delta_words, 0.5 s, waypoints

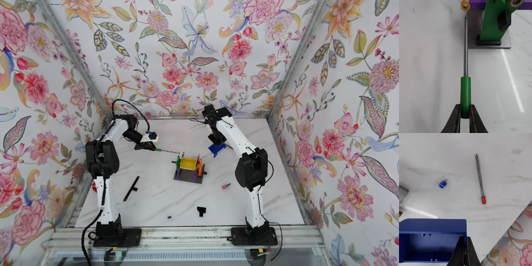R 119 715 530, 25 94 21, 77 -33 54, 3. L -265 796 542, 65 76 -10, -16 0 -99, 12. Camera 901, 0 77 64, 100 0 0

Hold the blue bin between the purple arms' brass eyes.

R left 100 down 8 near 23 tipaway 7 cw 33 tipleft 13 close 3 L right 0 close 12
